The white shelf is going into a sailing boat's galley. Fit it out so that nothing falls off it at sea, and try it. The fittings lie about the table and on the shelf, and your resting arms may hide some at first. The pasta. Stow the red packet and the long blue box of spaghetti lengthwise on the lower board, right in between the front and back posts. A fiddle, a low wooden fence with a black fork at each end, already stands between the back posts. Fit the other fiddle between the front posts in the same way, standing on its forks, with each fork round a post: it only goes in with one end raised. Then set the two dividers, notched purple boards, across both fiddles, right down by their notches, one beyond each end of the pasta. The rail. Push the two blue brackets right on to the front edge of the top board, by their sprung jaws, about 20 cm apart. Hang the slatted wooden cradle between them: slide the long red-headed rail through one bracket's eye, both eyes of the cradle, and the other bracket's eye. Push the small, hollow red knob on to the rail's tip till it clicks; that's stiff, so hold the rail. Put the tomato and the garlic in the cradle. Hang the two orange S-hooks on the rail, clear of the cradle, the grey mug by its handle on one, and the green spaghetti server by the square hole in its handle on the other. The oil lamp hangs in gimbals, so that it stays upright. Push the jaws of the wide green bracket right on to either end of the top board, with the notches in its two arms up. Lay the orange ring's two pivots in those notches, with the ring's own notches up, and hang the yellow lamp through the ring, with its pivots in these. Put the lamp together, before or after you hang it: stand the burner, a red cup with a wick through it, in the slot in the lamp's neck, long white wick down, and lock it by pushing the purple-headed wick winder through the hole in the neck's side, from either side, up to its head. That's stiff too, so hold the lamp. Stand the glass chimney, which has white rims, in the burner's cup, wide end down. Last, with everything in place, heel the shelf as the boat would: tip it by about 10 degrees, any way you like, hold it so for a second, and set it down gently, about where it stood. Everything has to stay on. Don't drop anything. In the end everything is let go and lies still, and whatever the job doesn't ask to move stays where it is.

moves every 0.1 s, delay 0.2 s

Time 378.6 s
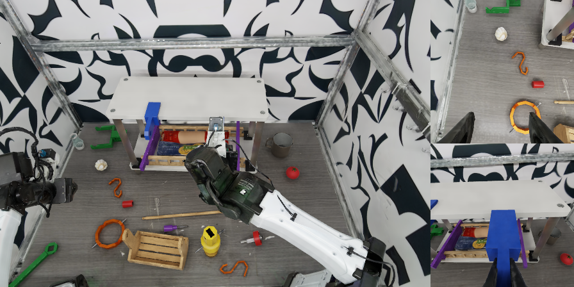C550 R499628362502528596600502497012 L386667347493582557600502510061

R502507509499499497490
R502506508
R503505508
R502504506
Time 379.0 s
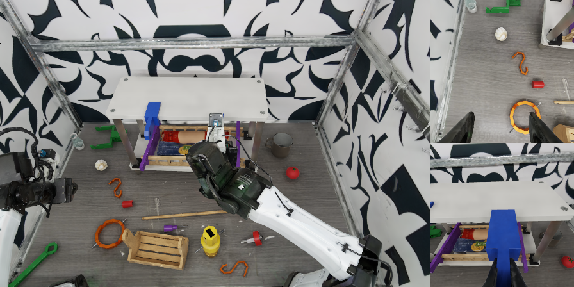C550 R499629365502528596600501497012 L386667347493582557600502510061

R502504503
R502503501
R503502500
R503502500
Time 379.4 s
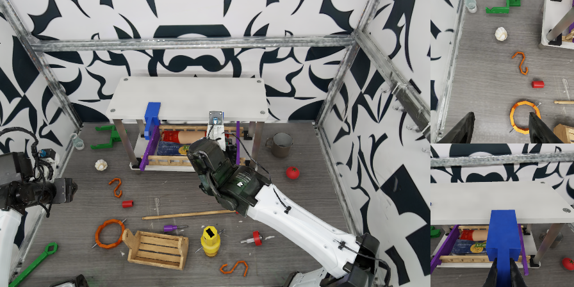C550 R499629366502528596600501497012 L386667347493582557600502510061

R504502500
R504502500
R504502500
R504503499
R504502499
R503502499
R503502499
R503502499
R503502499
R503502499
R503502499
R503501499
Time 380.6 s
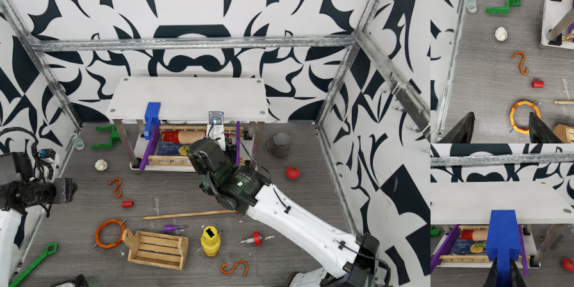C550 R499629367502529596600500498012 L386667347493582557600502510061

R503500499
R502499499
R502497498
R502496498
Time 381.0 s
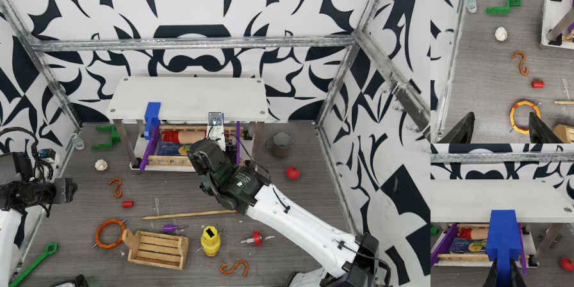C550 R499631367503529596600498498012 L386667347493582557600502510061

R502496498
R502497502
R502499505
R503499507
R501500505
R499500506
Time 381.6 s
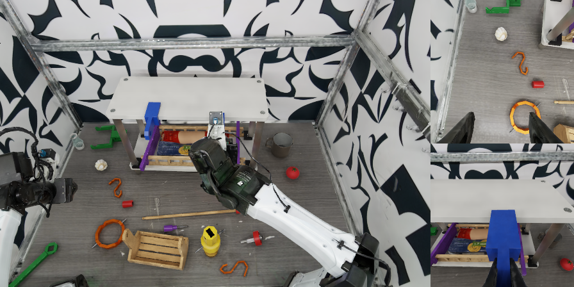C550 R500631368503529596600498497012 L386667347493582557600502510061

R498501506
R499502509501500502490
R499503508
R497503506
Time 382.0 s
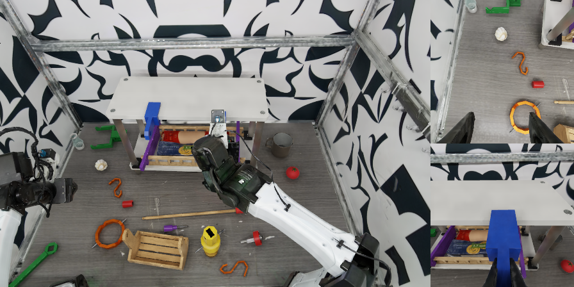C550 R501631370503529596600499497012 L386667347493582557600502510061

R496503504
R495502503
R496503502
R496503502
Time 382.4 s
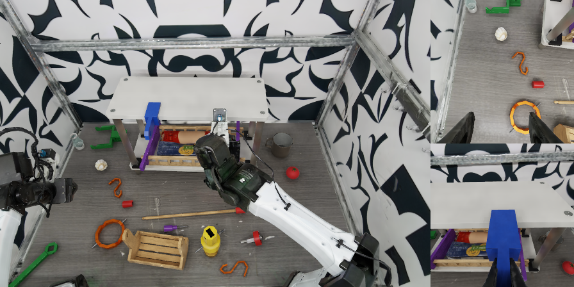C550 R501631371503528596600500497012 L386667347493582557600502510061

R496503502
R496503502
R496503502
R496503502
R497503502
R498501501
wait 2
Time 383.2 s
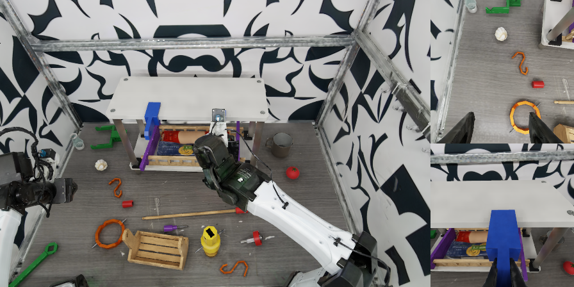C550 R500632371503529596600500497012 L386667347493582557600502510061

hold
R501496499
R502494497501500501490
R502499498
R503504498502500501490
R503504498
R503504498
R504497498504501503490
R504499497503501502490
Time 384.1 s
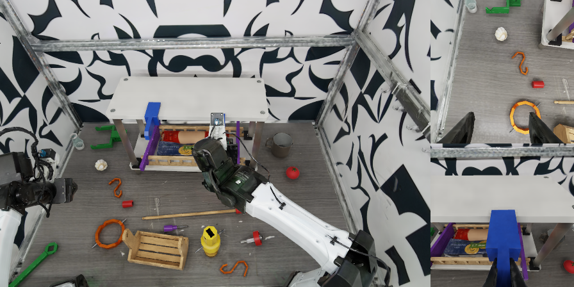C550 R500636372503529596600499498012 L386667347493582557600502510061

R504500497503501502490
R504502498501501500490
R503504499
R502506499499501497490
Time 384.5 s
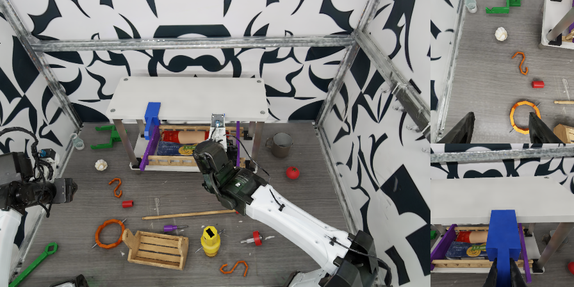C550 R500636372502526597600502497012 L386667347493582557600502510061

R502506499498501497490
R502506499498501497490
R502505499498501497490
R502505499498501497490
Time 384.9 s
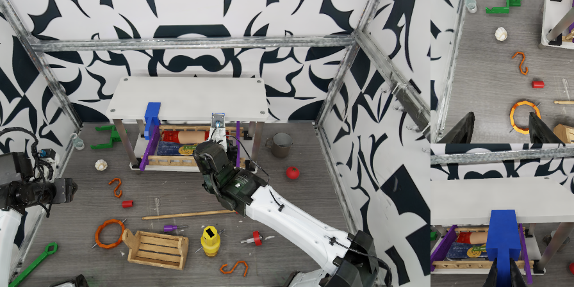C550 R500636372502526597600502498012 L386667347493582557600502510061

R502505499498501497490
R502505499498501497490
R502505499498501497490
R503505499498501497490
R503505499498501497490
R502505499
R502505499
R502505499
R503505499
R503505499
R503505499
R502505499
R502505499
R502505499
R502505499
R502505499
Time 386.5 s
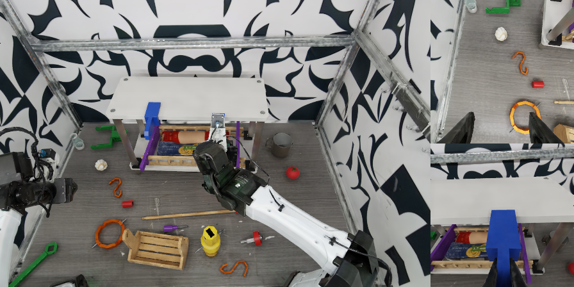C550 R500636372503526597600501497012 L386667347493582557600502510061

R499501499498498499490
R495498499498496500490
R494497503497495500490
R493497508497495501490
R492493515499495503490
R492489519501496505490
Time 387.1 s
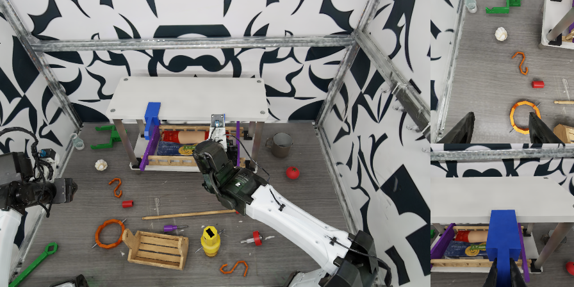C550 R500636372502528596600499498012 L386667347493582557600502510061

R493488521502496505490
R493487522503496504490
R494486522503496504490
R494485523503496505490
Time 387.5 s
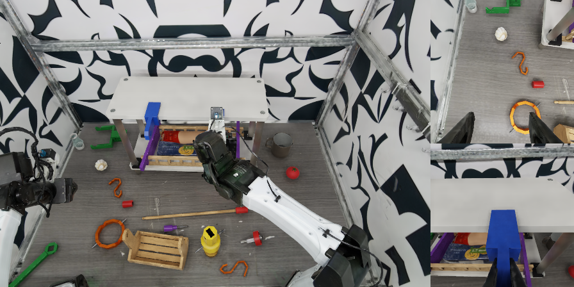C550 R499636378502529596600499498012 L386667347493582557600502510061

R495485519504496505490
R497488512504497504490
R499491507503499503490
R500493505503500502490
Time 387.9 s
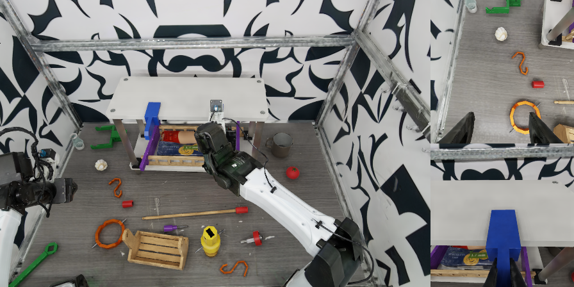C550 R499635383501530595600499499012 L386667347493582557600502510061

R502496505503501502490
R504499505502502501490
R505501505502502500490
R505501505502502500490
R505501505502502500490
R505500505502502500490
R505501505502502500490
R504500504
R505500504
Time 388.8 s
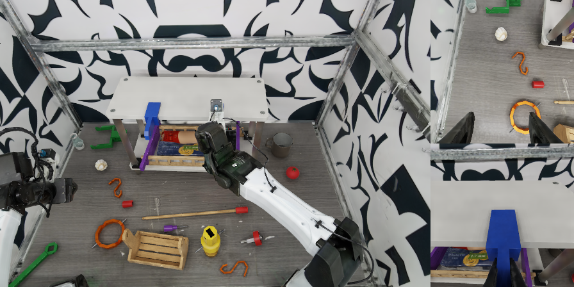C550 R499636383501530596600499499012 L386667347493582557600502510061

R505500504
R504500504
R504500504
R504500504
R505500504
R505500504
R504500504
R504500504
R504500504
R504500504501502500540
R504500503501502500540
R503499503501502501538
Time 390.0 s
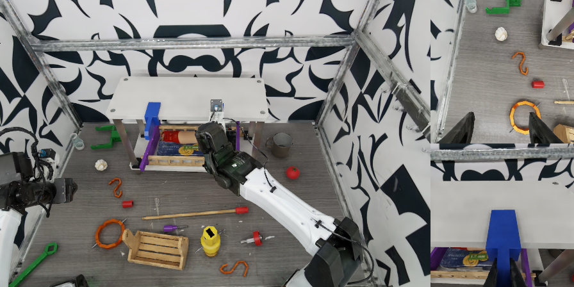C550 R500636383502529596600499498023 L386667347493582557600502510061

R497496499502499502511
R496496499502498503506
R494495499502498503500
R494494499502498503500
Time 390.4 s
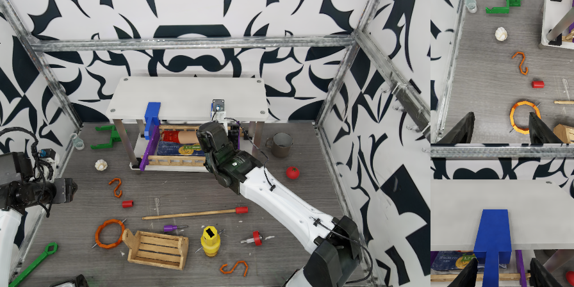C550 R502637384506530595600497495061 L386667347493582557600502510061

R494493499502498503500
R494492498502498503500
R494492498502498503500
R495492498502498503500
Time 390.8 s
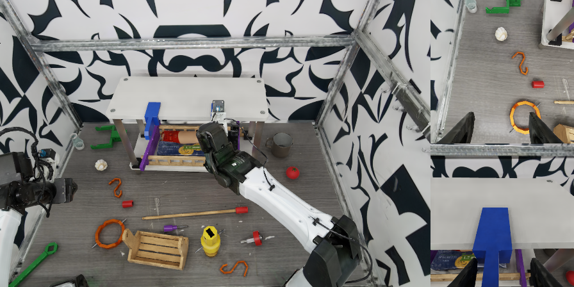C550 R502638385506530595600496495061 L386667347493582557600502510061

R495492498502498503500
R495492498502498503500
R495492498502498503500
R494492498502498503500
R495492498502498503500
R495492498502498503500
R495492499502498503500
R495492498502498503500
R495492498502498503500
R495492498502498503500
R495490489502498503500 L514504494
R495487479502498503500 L527507487499500499500
R496485471501498503500 L538511481498500498500
R500485473501499503500 L528511482497498498500
R504487471 L525513482495496499493
R506490470 L527514481494495499493
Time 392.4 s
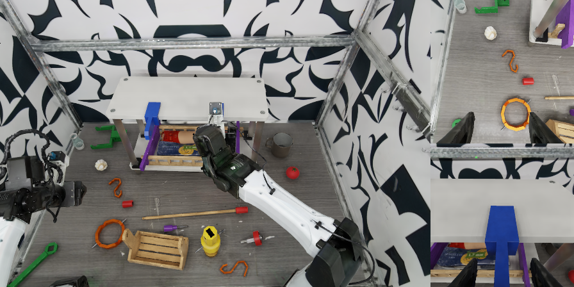C550 R499635380503528596600498498061 L397667344497581559600500504061

R504493466 L535515478494496499500
R505494472 L524513480495494499500
R507496471 L520511480496492500500
R508499470498502499500 L522511480495491500500
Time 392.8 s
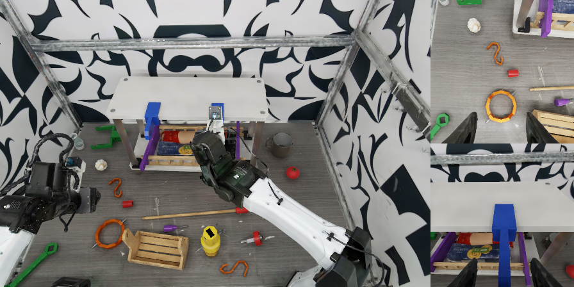C550 R498631372502528596600500498061 L409668339501583556600498501055

R507499465497502499500 L530511478495494500500
R508499471497502499500 L519510482496493501500
R518507473493502499500 L517506484497491501495
R527514473490503499500 L521504484497491502495
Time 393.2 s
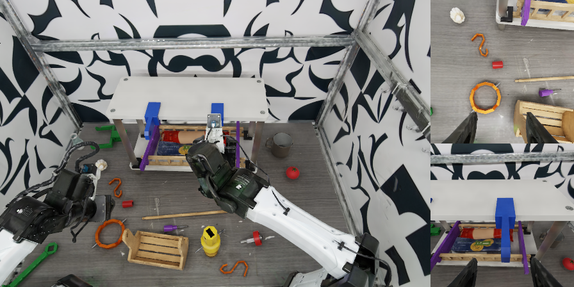C550 R498631364502529596600499499061 L420669333504584554600496500055

R532519469487502499500 L529501482497493502500
R526517473489501499500 L519500487499492502500
R529522478487500499500 L516498487500491502500
R532526482484499500500 L519497486500491502500
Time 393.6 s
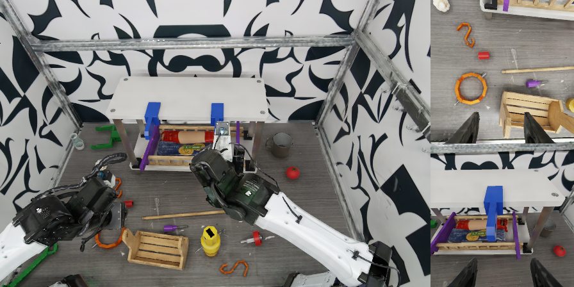C550 R505633357505536593600499495061 L431670328503586550600495501050

R537529483482498500500 L527495483500494502500
R531522485485498501500 L518497488500494502500
R529522486485497501500 L516499488501493503494
R530524488484496502500 L518497487501494503494
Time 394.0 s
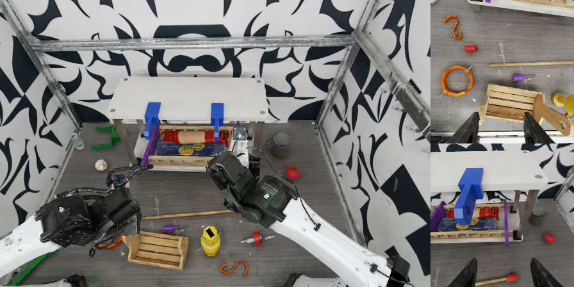C550 R516638354506547588600499493061 L442669324504587549600494503050

R537527490482496501500 L527495485502496503500
R526522489485495501500 L518498489502496504500
R522521488486493501500 L517500489502497505495
R523523489485492501500 L519499488503498505495
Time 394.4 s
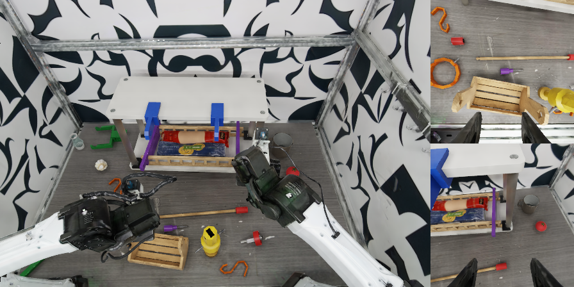C550 R529643354508557582599501489061 L453668319505587549600492504045

R532526490484494501500 L527499484503500505500
R522520489487493501500 L518501488503499505500
R518521488488492501500 L515509489505501505500
R520522489488491502500 L514515488506503506500
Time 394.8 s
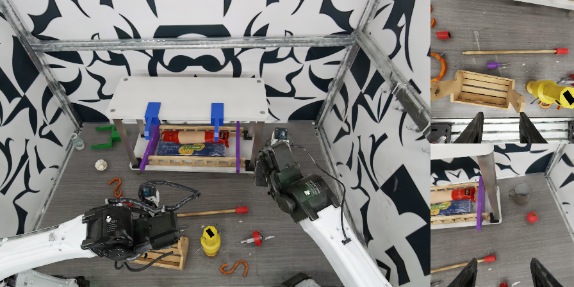C550 R540648354508566575599501488061 L464668314506587549600491503040

R529525490487493502500 L521521485507507507500
R518519490489493502500 L514519490506505507500
R513520490490491502500 L505528494507505507500
R515522491490491502500 L497535496508507507500
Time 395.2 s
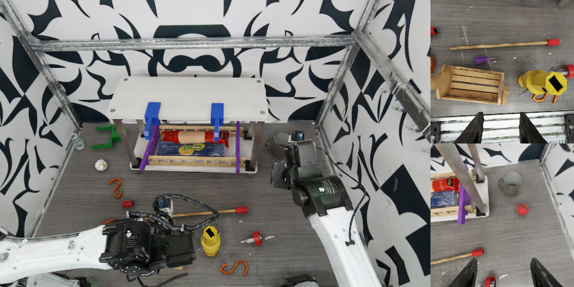C550 R552653353509573568599501486061 L472672309508586551600493496040

R524526491490494502500 L495541494508509508500
R515521492492494502500 L497530496507508505500
R507520493493492502500 L499513500506506503500
R505517494494492502500 L497503503506504502500
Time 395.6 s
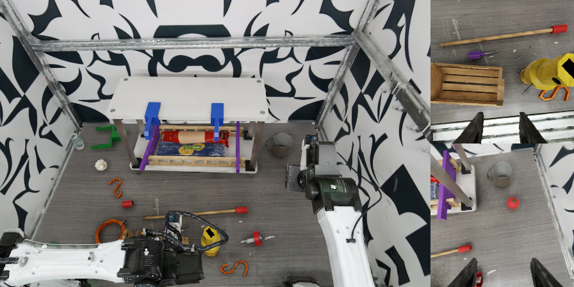C550 R562659351509577563599499486061 L472684306507585553599498490040

R507517494495494502500 L494500503505503503500
R505515495496495502500 L490500503505502505500
R501513496497495502500 L489500502505502506500
R500509498498495502500 L488501502504502506500
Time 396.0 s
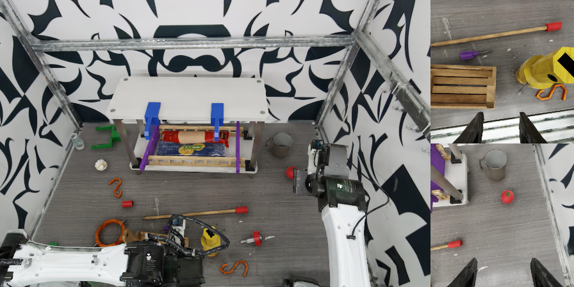C550 R566663350508580559599498489061 L475684307511584553599495489040

R500508499499496502500 L488501502504502506500
R500508500499496502500 L488501502504502506500
R500508499499497503500 L488501502504502506500
R500508499499497503500 L488501502504502506500
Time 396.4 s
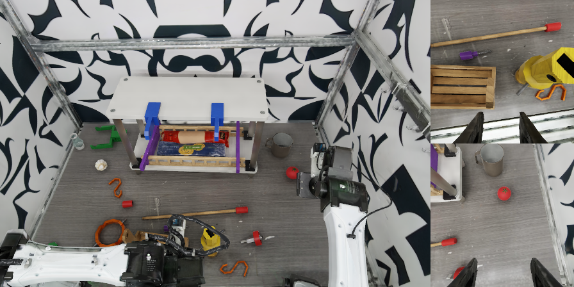C550 R568665349509581558599497490061 L475684307511584554599495489040

R498506499499497503500 L488501502504502506500
R495505500499496503500 L489501502504502505500
R493503500500496503500 L491500501503501504500
R493503500500497503500 L494500501502500503500
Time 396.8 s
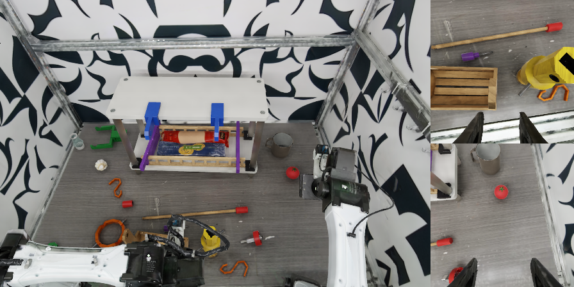C550 R570667349509582557599496490061 L473685307509583555599498487040

R493502499500497503500 L496500501
R493502499500497503500 L496500501
R493502499500498504500 L497500500
R493502499500498504500 L497500500
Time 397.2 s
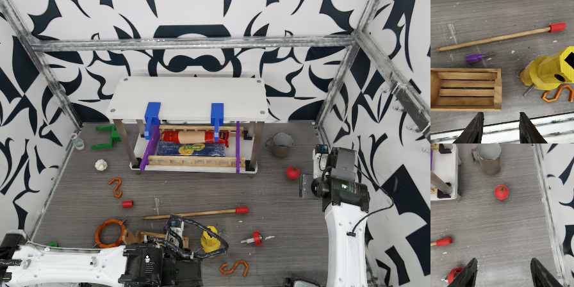C550 R570667349509582557599496490061 L472684307508582556599499487040

R493502499500498504500 L498500500
R493502499500497503500 L498500500
R493502499500497503500 L498500500
R493502498500498503500
R493503498500498504500
R493503498500498504500
R493502498500498503500
R493501499500498503500
R493501499500498503500
R493501499500498503500
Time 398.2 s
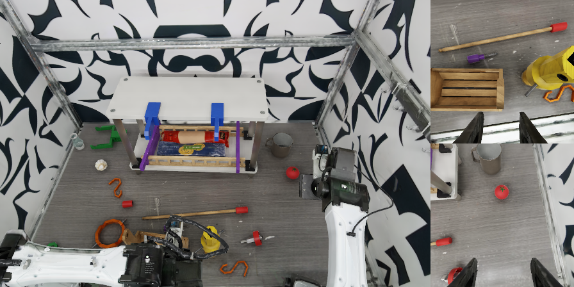C550 R570667349509582557599496490061 L472684307507582557599500487040

R493501499500498503500
R493501499500498503500
R494501498500498503500 L501503499499500500500
R495501498500498503500 L501506499498500501500
R496501498 L502511502
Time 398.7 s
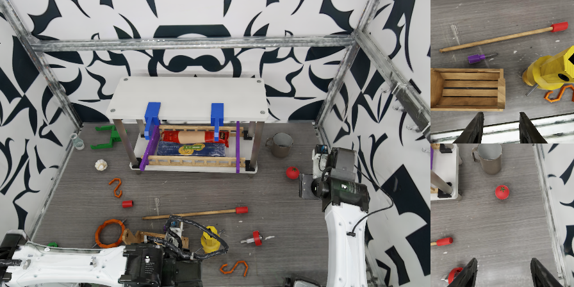C550 R570667350508582557600497491061 L471684307507582557599501487040

R497501498 L502516506
R498501498 L502521509
R498501498 L503523511498501502500
R498501498 L504522511
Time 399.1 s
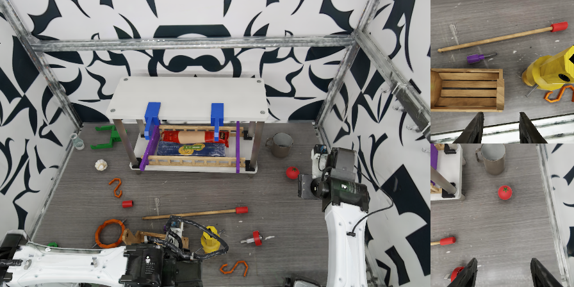C550 R569667350506581558600499492061 L471686308507582557599501487040

R499501497 L506520510498502501500
R499501497 L505516507497502500500
R498501497 L505515506497502500500
R499501498 L505515505497502500500
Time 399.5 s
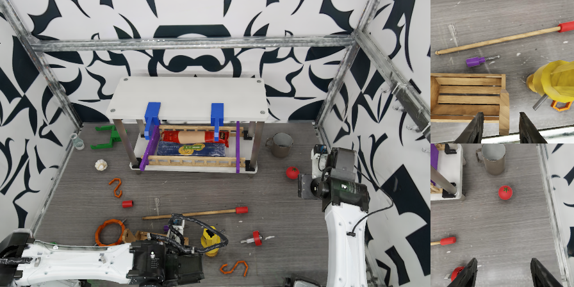C550 R569667350506581558600499492061 L472691312506582558599502487040

R499501497 L504516505497502500500
R499501497 L504516504497501500500
R499501497 L503510503498501499500
R499501497 L503504502
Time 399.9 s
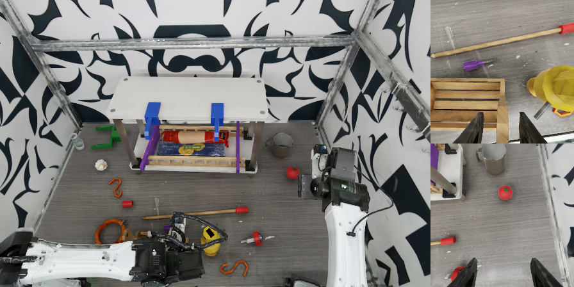C550 R569667350506581558600499492061 L472693314506581558599502487040

R499501497 L502503501
R499501497 L502503501
R499501498 L502503501
R499501498 L502503501
